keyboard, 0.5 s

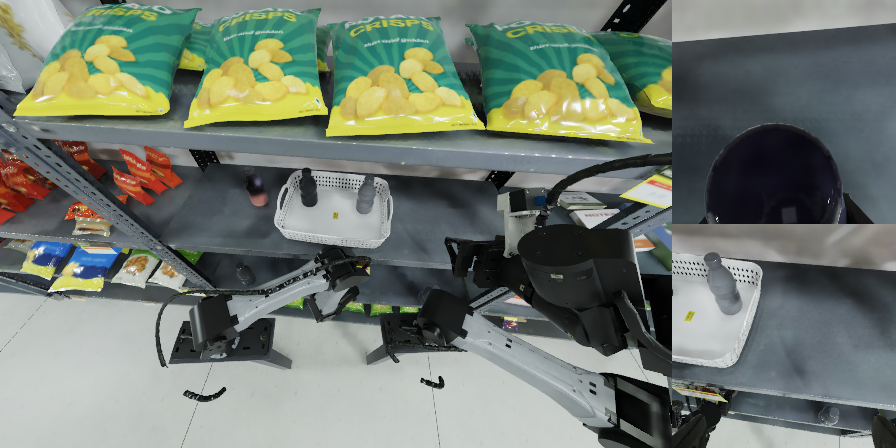R 260 328 204, -5 55 84, 100 0 6, 93. L 34 850 357, 13 52 85, 99 2 -17, 56. Camera 561, 2 81 59, 100 -2 0

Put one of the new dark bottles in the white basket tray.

L> a36 r31 s28 i1 q12 l6 x41
